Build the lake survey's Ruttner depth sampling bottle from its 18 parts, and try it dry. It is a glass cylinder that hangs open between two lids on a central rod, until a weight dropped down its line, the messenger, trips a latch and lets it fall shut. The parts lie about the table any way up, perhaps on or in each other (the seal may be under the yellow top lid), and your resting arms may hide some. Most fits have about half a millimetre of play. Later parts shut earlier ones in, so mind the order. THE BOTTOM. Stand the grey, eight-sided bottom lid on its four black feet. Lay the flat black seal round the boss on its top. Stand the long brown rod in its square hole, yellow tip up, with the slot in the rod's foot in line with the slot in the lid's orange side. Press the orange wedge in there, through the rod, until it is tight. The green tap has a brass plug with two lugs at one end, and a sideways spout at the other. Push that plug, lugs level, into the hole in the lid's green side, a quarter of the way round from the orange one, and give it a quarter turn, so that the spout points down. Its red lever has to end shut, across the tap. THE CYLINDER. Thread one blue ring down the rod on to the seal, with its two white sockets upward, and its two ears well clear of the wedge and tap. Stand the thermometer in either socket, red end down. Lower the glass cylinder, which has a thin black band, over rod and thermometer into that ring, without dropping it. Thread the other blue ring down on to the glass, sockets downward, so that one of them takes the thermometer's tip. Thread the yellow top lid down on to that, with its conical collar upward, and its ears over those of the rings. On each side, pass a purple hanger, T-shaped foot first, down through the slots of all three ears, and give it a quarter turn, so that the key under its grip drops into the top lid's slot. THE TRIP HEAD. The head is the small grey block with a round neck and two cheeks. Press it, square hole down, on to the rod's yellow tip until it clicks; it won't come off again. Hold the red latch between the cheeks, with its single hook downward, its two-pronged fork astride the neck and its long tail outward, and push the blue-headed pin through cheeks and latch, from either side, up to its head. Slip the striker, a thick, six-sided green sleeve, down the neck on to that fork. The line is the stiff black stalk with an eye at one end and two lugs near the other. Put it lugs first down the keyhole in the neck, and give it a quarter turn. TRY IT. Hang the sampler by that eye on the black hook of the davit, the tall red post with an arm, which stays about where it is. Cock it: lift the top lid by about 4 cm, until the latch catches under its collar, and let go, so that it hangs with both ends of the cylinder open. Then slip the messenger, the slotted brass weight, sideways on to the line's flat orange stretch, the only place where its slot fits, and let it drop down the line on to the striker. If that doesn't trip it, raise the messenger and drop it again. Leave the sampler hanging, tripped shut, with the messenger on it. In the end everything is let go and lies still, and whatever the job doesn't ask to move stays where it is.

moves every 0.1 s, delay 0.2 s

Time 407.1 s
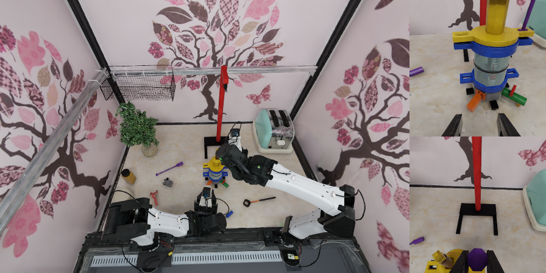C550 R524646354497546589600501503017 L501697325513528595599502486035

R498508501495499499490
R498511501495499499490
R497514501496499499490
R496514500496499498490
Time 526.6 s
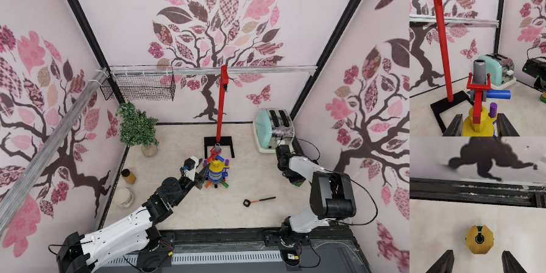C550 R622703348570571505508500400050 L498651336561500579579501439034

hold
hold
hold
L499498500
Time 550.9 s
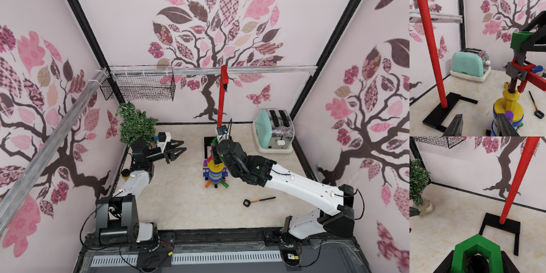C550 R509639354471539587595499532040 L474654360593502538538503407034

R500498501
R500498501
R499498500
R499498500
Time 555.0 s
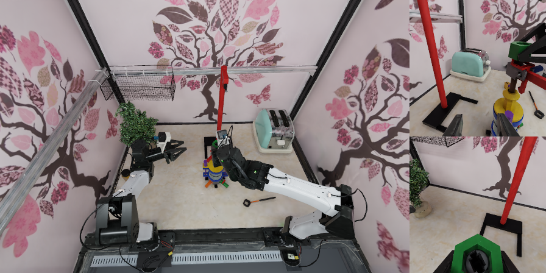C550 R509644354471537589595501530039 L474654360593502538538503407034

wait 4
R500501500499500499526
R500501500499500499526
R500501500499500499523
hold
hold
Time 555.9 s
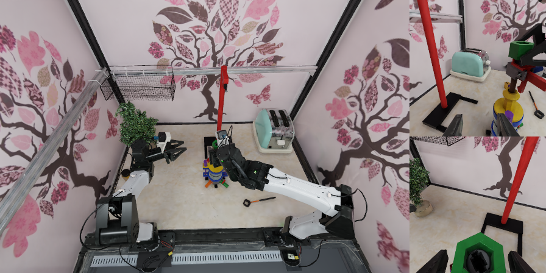C550 R509645354471537588595500531063 L474654360593502538538503407034

hold
hold
R500498501
R499497501
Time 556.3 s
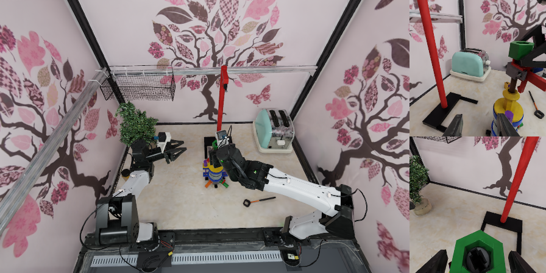C550 R509645354471538588595499531064 L474654360593502538538503407034

R505496491500501498500
R511494482499501495500
R518493474498498489500
R524489470498496485500
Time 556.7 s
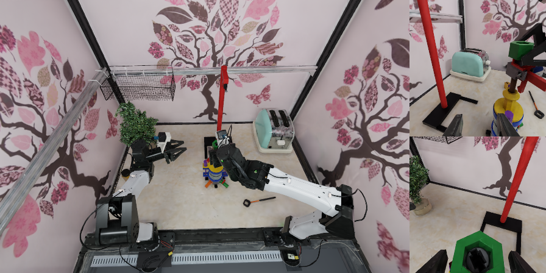C550 R509645353472539588595498532064 L474654360593502538538503407034

R532488467498490479500
R537493464497485472500
R542508469495480467460
R542520474493476465460
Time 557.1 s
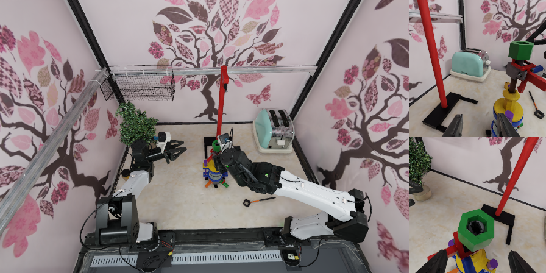C550 R515641344471544585592487538064 L474654360593502538538503407034

R544538481491475463475
R546551486490475462495
R544565486488475461500
R541569486486474462500
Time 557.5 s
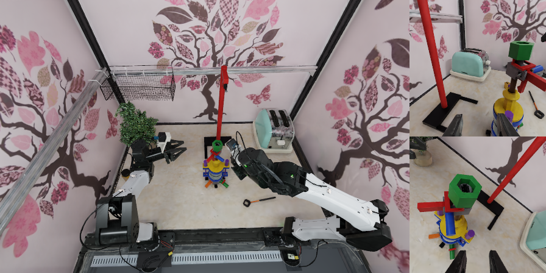C550 R531644338471558576572462557021 L474654360593502538538503407034

R538570483485473464500
R537570482483472466500
R535569477481471469500
R533568474479470471500
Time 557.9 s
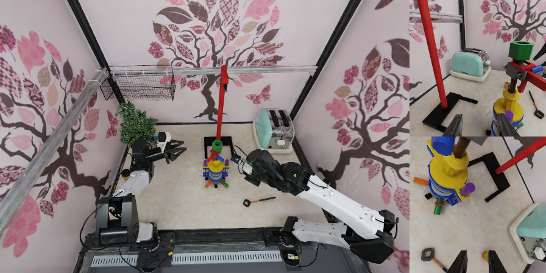C550 R544661336480575563546450574021 L474654360593502538538503407034

R531567469478469475500
R530565465476468477500
R527565467477472482500
R524564471478476487500
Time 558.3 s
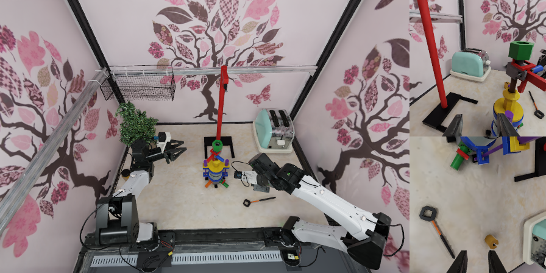C550 R555680331491590543512458590021 L474654360593502538538503407034

R520560476482483491500
R514553481486488494500
R509541484490492497500
R507534485491495498500
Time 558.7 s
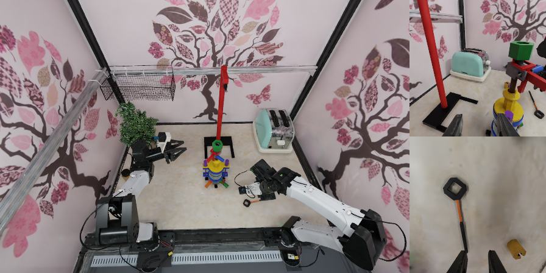C550 R564698324499597523489477597021 L474654360593502538538503407034

R505523488493497499500
R503515490495498499500
R503509492496498500500
R504509491495499500500
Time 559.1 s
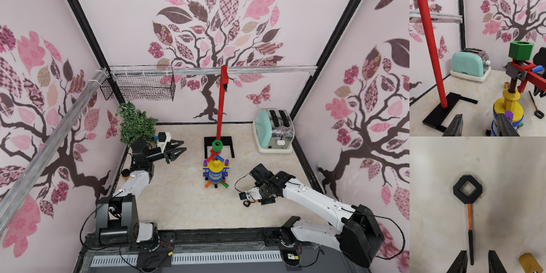C550 R565706323500598518484482597021 L474654360593502538538503407034

R504509490495499499500
R504509489495499499500
R504508490495499499500
R503505493497499499500
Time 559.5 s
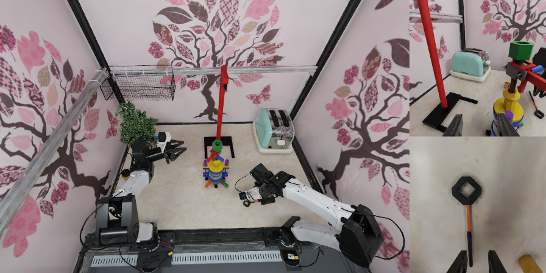C550 R565706322499598518484482597021 L474654360593502538538503407034

R502502495
R502501497
R501500498
R501500498
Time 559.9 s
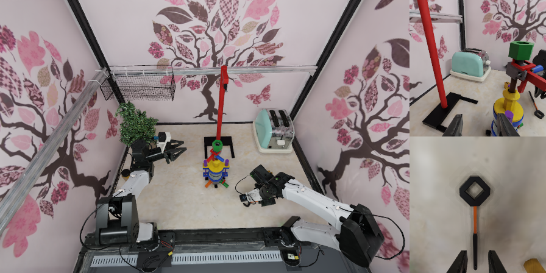C550 R565708321500599516483485597021 L474654360593502538538503407034

R501500498
hold
hold
hold
hold
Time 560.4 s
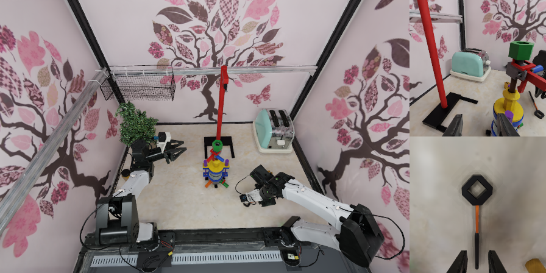C550 R566708320500599515483485597021 L474654360593502538538503407034

R498506502497500501500
R496513504493499501500
R495521507493500501500
R494523513495500502500
R494522511499500502500
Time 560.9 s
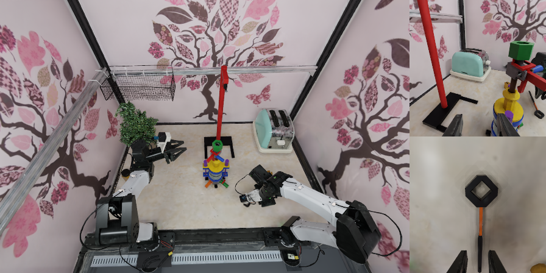C550 R566711320502600509483491598021 L474654360593502538538503407034

R496521508
R497517503500499502500
R498514502500499501500
R497508504
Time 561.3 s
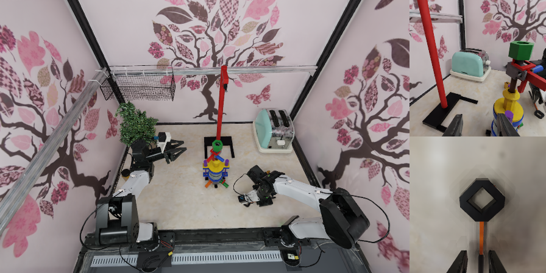C550 R566718320503600504484497599021 L474654360593502538538503407034

R497504504
R497501505
R497501504
R498501504
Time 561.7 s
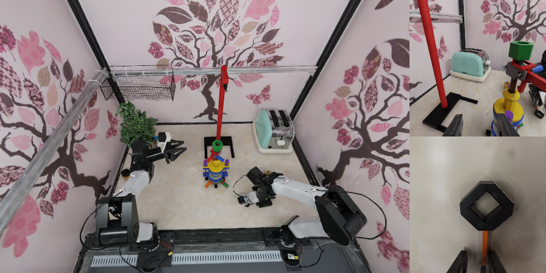C550 R567720320503600503483498599021 L474654360593502538538503407034

R498501503
R498501503
R499501502
hold
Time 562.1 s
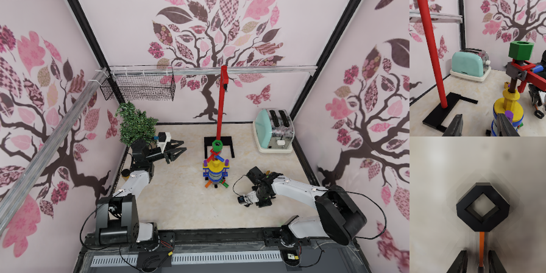C550 R566720321502600504483497598021 L474654360593502538538503407034

hold
hold
hold
R500500499500500500478
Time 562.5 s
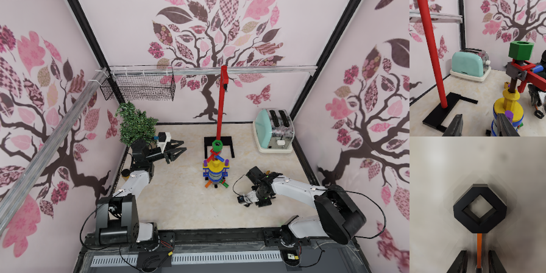C550 R566721321502600504483497598021 L474654360593502538538503407034

R500499500500500500478
R500500500500500500493
hold
hold
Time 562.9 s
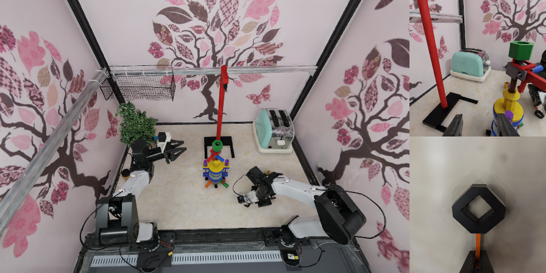C550 R566721321502600504483497598003 L474654360593502538538503407034

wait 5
R503493495498500499497 L504500500496490500500
R506486490496500497497 L507500499492480500500
R500473500501505500497 L516494484493474501500
R492461513507510503497 L522488471498472503500
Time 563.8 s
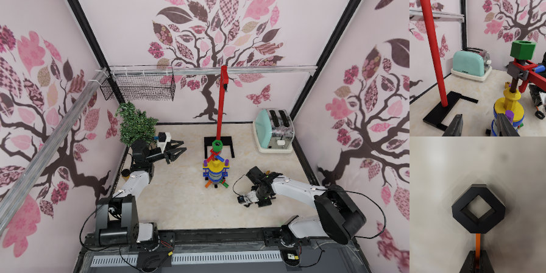C550 R566721320503600503483498598003 L474655360591503541541500409034

R479445531517515510497 L522493465500474504500
R473434540523519514497 L518501467499475504500
R472426540525521518497 L512511475497479504500
R472421537525521520497 L509515480497483504500
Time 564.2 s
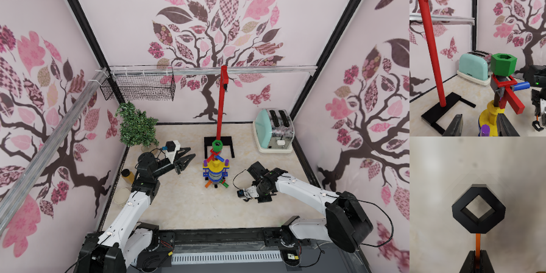C550 R563709325497599512492488599003 L485649346583502556556502417034

R475417530523521523497 L505512484498488504500
R476413526523520525497 L506507484500492503500
R475409521521519528497 L501503492501494502500
R473406518520517531497 L498501498501495501500
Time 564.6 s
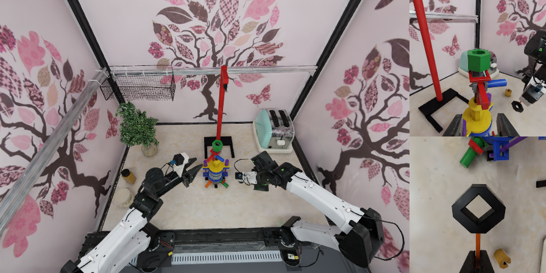C550 R554686336481591537514465593003 L492651335577504563563502423034

R473404514518515533497 L496500504501495501500
R473403511517513535497 L497498503501497500500
R473397510517512538497 L497497502
R473391509518511541497 L498497501
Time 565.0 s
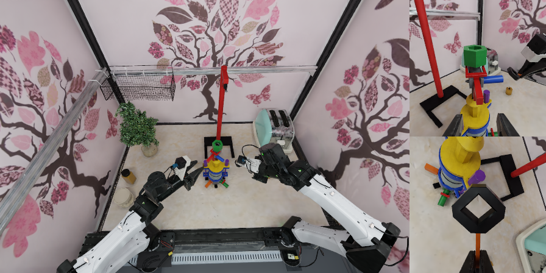C550 R546662340465575556538457582003 L492652333575506566566502425034

R467390510516510543497 L499497500
R460391512514508544497 L500497499
R450391513513503547497 L499497500
R444392514512499549497 L499497500
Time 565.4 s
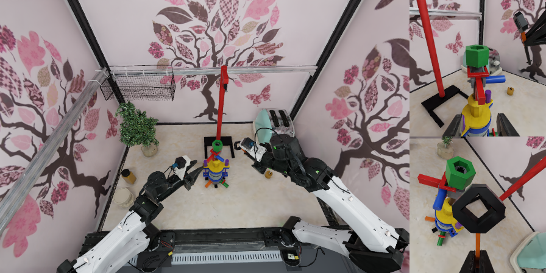C550 R537636341448553567558464573003 L492652334574506567567502426034

R448412516510497544497 L500498500
R455428517510496540497 L501498499
R466446514509496533497 L501498499
R473455511509495529497 L500498499
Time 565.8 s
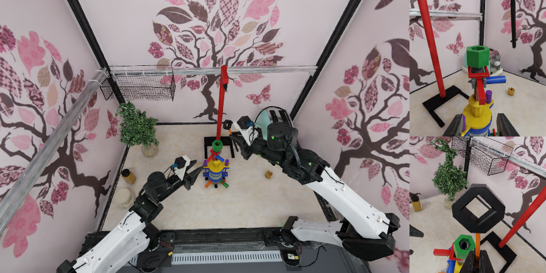C550 R520616347433528569567482572003 L492652334574505567567502426034

R481470507508496523497
R486480506507496519497
R491486504506498515497
R494487502506499513497
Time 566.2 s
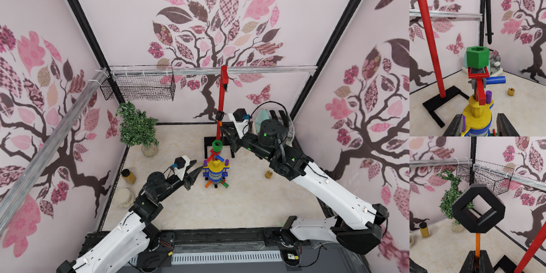C550 R511612351427513567567494574003 L491651334574505567567503426034

R497488502505500510497
R499490501504500509497
R500490500503500507497
R501488499503501507497
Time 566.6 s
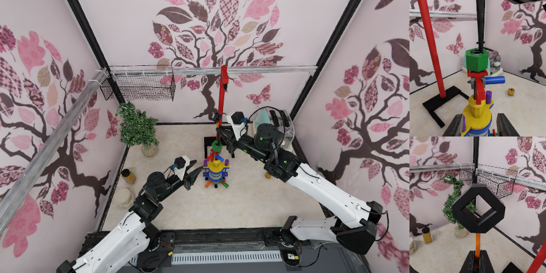C550 R509615352425508566566496575003 L491651334574505567567503426034

R502488499502501506497
R503488499502501505497
R503488499502501505497
R503488499502501505497
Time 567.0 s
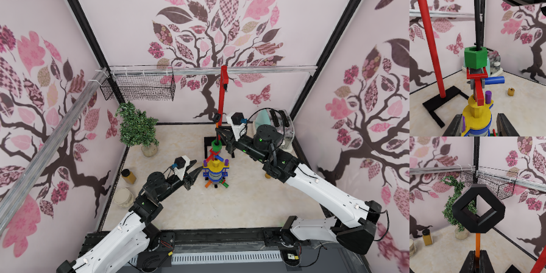C550 R508615352425506565565497576003 L491651334574505567567503426034

R503488499502501505497
R503489499502501504497
R502489499502500503497
R502490498502500503497
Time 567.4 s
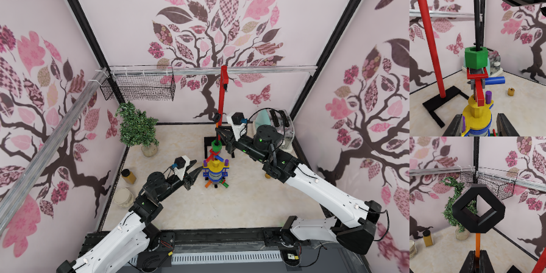C550 R508615352425505565565498576003 L491651334574505567567503426034

R502492499
R501494499
R501497500
hold
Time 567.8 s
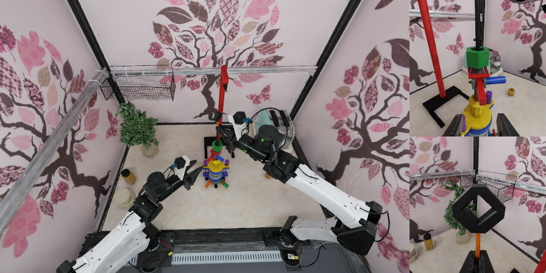C550 R509613352424503565565499576003 L491651334574505567567503426034

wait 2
R501502501501501499497
R503504502
R502506502
R502508501
R501510501
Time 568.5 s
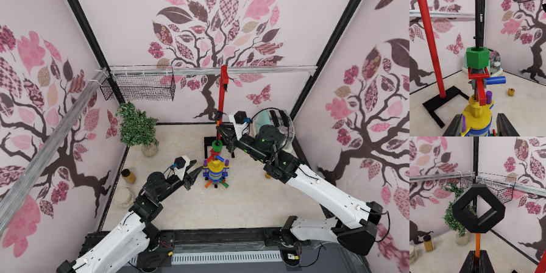C550 R509612352425502566566499575003 L491651334574505567567503426034

R500511500
R500508500
R500508500
R500508500
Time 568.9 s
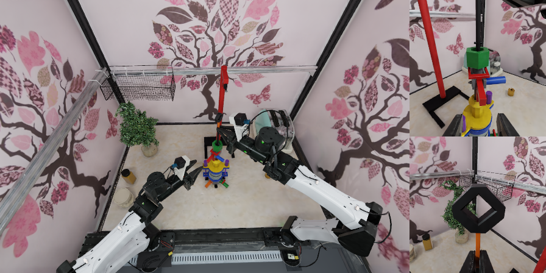C550 R509615352425502566566499575003 L491651334574505567567503426034

R500507500
R500505500
R500503500
R500503500
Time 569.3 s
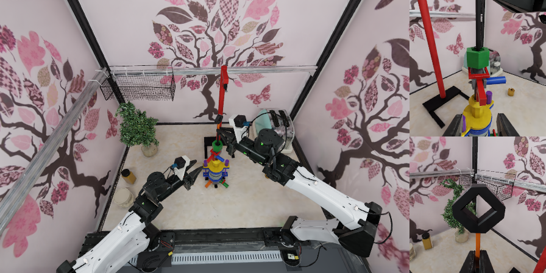C550 R509616352425502566566499575003 L491651334574505567567503426034

R500504500
R500503500
R500502500
hold
